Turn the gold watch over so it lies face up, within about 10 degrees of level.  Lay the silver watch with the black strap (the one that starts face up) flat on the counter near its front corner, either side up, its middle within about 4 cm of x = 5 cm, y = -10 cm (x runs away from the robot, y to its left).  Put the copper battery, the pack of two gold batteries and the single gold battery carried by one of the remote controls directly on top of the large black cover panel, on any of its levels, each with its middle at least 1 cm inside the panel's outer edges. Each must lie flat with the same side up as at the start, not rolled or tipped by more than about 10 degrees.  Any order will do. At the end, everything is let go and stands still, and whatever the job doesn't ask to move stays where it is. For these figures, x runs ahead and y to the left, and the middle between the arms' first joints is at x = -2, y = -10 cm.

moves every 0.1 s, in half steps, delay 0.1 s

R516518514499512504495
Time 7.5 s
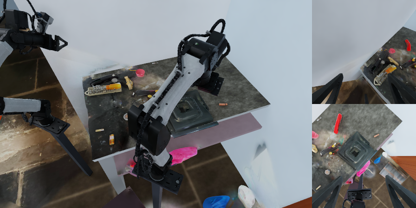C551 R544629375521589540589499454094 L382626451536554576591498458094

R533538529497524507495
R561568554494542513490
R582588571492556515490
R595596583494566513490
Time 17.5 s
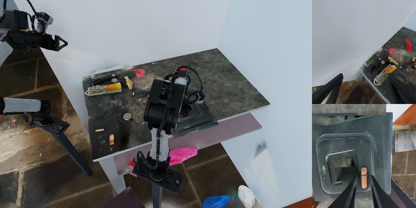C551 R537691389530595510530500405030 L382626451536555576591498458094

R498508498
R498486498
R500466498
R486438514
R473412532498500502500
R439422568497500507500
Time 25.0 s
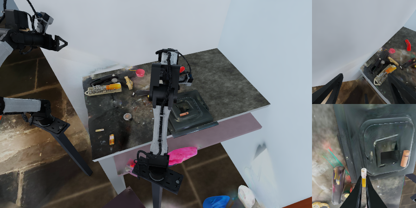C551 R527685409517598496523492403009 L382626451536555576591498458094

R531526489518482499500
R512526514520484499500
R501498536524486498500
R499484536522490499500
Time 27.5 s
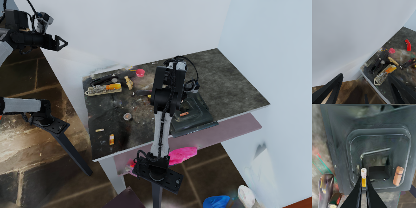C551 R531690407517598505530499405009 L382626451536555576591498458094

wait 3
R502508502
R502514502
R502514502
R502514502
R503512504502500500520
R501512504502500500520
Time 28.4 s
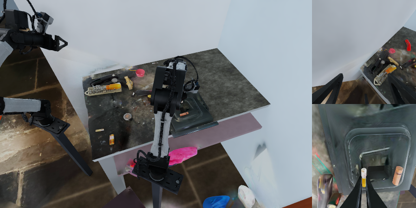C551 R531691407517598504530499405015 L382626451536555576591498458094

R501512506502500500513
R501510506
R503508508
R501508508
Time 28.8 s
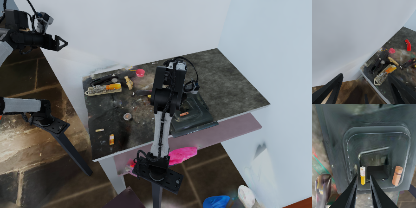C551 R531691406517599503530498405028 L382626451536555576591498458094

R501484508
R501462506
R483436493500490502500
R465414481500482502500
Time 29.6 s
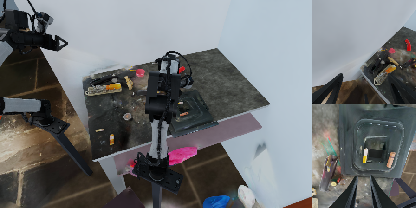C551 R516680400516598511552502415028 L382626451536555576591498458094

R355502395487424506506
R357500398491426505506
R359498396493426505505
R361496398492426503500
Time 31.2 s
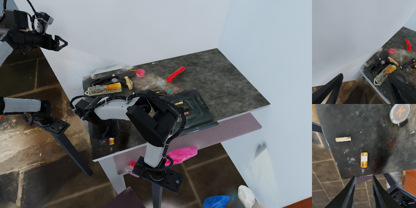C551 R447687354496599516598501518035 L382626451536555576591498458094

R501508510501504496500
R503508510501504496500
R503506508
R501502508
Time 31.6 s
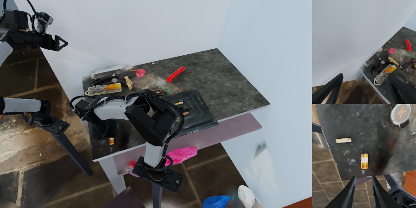C551 R447688355497599516598500518035 L382626451536555576591498458094

R501500504
hold
hold
hold
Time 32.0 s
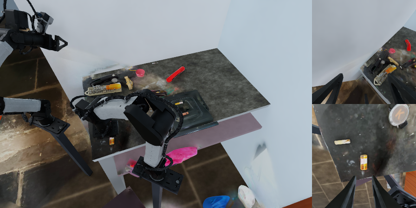C551 R448688356498598517599499516035 L382626451536555576591498458094

R497524507500498500500
R496548513500496500500
R496568515
R496570515500492500500
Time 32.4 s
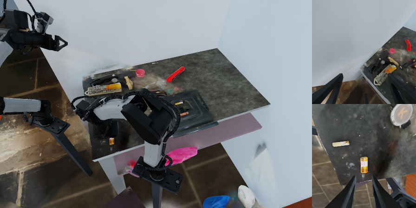C551 R448694357499599517599498515035 L382626451536555576591498458094

R492552511502490502500
R489536510503490504500
R491518505503492506500
R494510503501494504500
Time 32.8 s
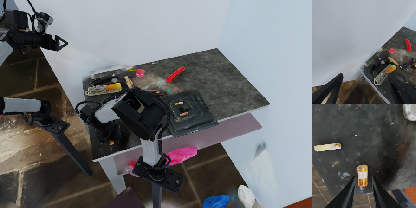C551 R447701358499599517599498516035 L382626451536555576591498458094

R498506498500494502500
R499504496500494500500
R501504496498494498500
R503504493498494498500
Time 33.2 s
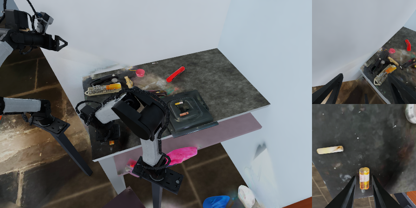C551 R447701359497598518599500516035 L382626451536555576591498458094

R503504493498494498500
R503504493498494498495
R501502496498496500495
R500500498498498500490
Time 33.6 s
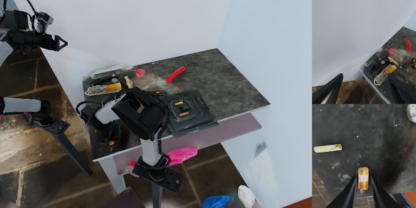C551 R447702359498598518598499518031 L382626451536555576591498458094

R498500498498500500490
R498500498498500500490
R498500498498500500490
R498500498498500502490
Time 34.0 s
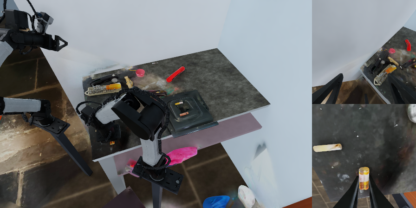C551 R447702359498598518598498519020 L382626451536555576591498458094

R498500498500500502495
R498500498500500500495
R504478501498500500495
R510458502500500500505
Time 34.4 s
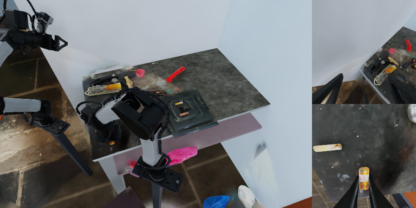C551 R447702359498598517598498519020 L382626451536555576591498458094

R522416509
R532378513
R565366531
R605380537500496500500
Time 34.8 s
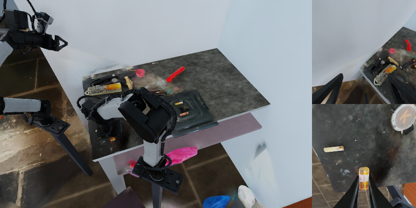C551 R450689363495598519598502517020 L382626451536555576591498458094

R648426542497492492500
R662460542495486491500
R658478543495480493500
R654490541495474495500
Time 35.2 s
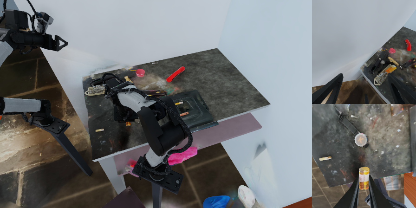C551 R475681375498598520599500511020 L382626451536555576591498458094

R648494540495470497500
R642494543498468498500
R635492550498468498500
R631486565502468500500
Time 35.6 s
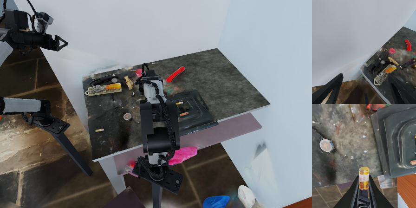C551 R503682382500599515599498513020 L382626451536555576591498458094

R633480575506468501500
R635478577506470501500
R635480579506472501500
R635480577506474501500
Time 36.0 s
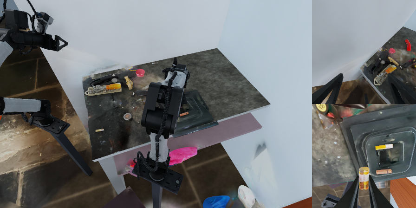C551 R528682394499599516598498520020 L382626451536555576591498458094

R610502560505476503500
R590524545501480504500
R542540522499482504500
R515544516503486504500
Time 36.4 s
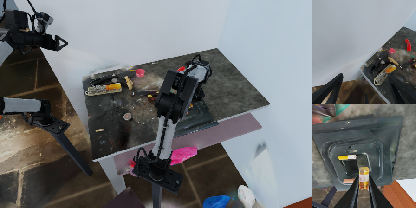C551 R545687401497599514596499526020 L382626451536555576591498458094

R500520516506490501500
R496508515507494503500
R496502513507496503500
R495502509505498503500
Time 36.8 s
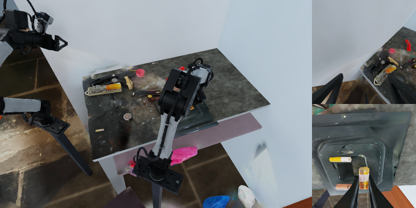C551 R546690402497599514595499530020 L382626451536555576591498458094

R495500509
R495500507
R497500505
R497500505
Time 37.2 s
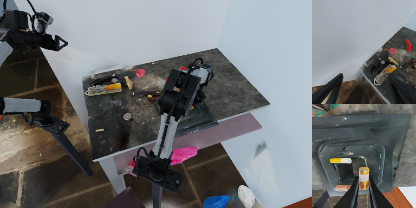C551 R545689402496599516595499530020 L382626451536555576591498458094

hold
hold
hold
hold
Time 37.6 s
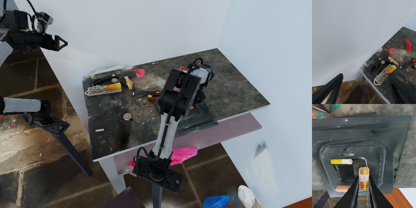C551 R545690403495599516595500530020 L382626451536555576591498458094

hold
R500508500500500500490
R500516500
R500516500
R500512498
R500506498500500500521
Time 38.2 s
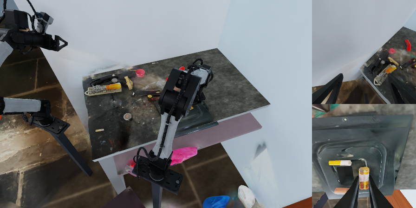C551 R545691403495599516595500530020 L382626451536555576591498458094

R500502498500500500521
R499502496500500500514
R499502496
R499502496
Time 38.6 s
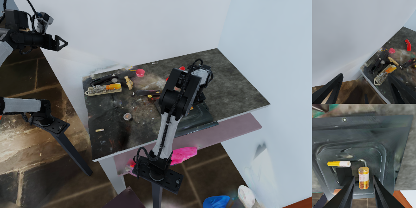C551 R545692403495599517595500530039 L382626451536555576591498458094

hold
R500478498
R500456498
R490418503
R483382509
R434392530504498499500
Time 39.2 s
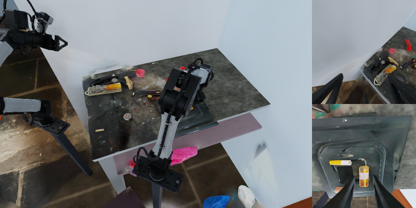C551 R546687404495598517595499530039 L382626451536555576591498458094

R383420542504498501500
R340450551503498506500
R335464557505502505500
R349464559507508503500
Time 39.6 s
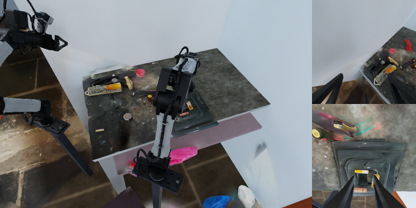C551 R524681413492598518592500538039 L382626451536555576591498458094

R359464568510512502500
R362466580512512502500
R363478582510512500500
R365488581508514499500
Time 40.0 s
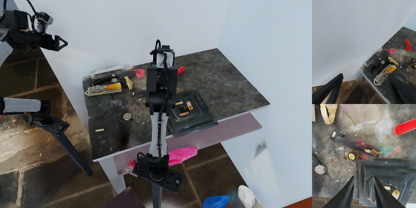C551 R499677423488597522591502541039 L382626451536555576591498458094

R365490583510514499500
R365484585512514498500
R365482585512514498500
R382502579510512497500
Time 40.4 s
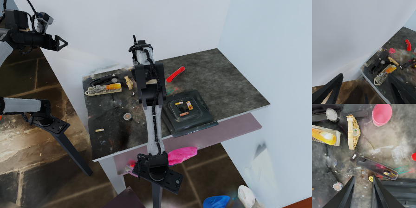C551 R474677437485595527591502542039 L382626451536555576591498458094

R398524564503512495500
R443546541499514494500
R480552527497514492500
R502530512499512492500
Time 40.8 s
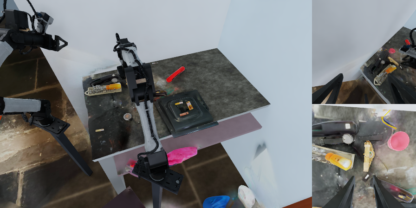C551 R459684444485595527591503542039 L382626451536555576591498458094

R506506515505510493500
R506492515507510495500
R506492515507508495500
R504492516507508495500
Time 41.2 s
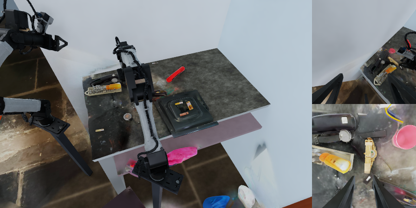C551 R459686444485596525591503540039 L382626451536555576591498458094

R504492516507508495500
R504492514507508495500
R504492514506506497500
R501492510
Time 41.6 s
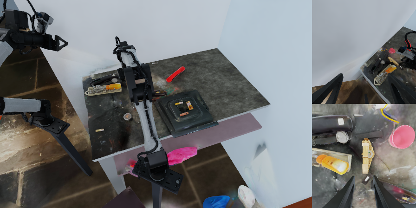C551 R461686445489595528593500537039 L382626451536555576591498458094

R499494506
R497496505
hold
hold
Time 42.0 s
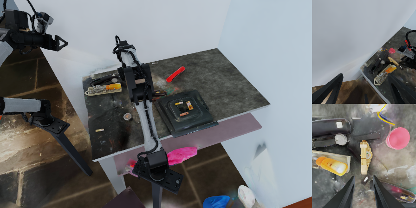C551 R461685446489595530593499536039 L382626451536555576591498458094

R498504498
R499506496
R499506496
R497530505
R494556513
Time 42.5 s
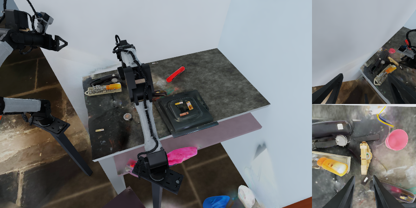C551 R461685447489595530593499536039 L382626451536555576591498458094

R493572517
R493578517
R494562513
R495546507
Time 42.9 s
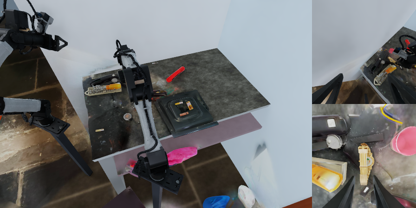C551 R460695450489595529593499536039 L382626451536555576591498458094

R498530500
R499520496
R499516492498498500492
R500516490496498499492
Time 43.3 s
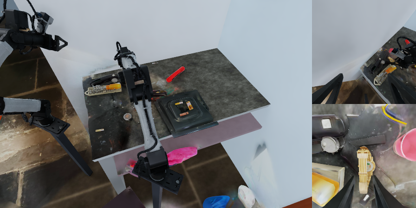C551 R459697451489594531593499536036 L382626451536555576591498458094

R500516488
R502516488
R502516488
R501512492
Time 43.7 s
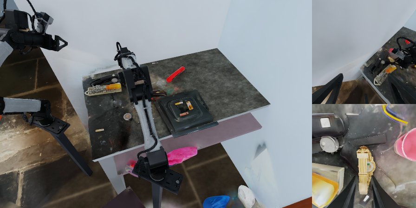C551 R460699450489595529593499536032 L382626451536555576591498458094

R499504496498498500492
R498500498500498500492
R498500498500498500484
R498500498500498500485
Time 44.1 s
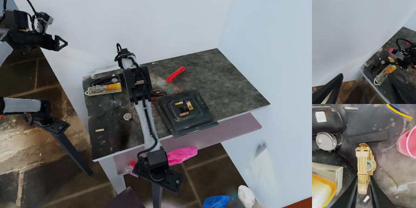C551 R460699450489595530593499536023 L382626451536555576591498458094

R499502496498498500486
R501504492496498501488
R501504492496498499492
R501504494496498499492
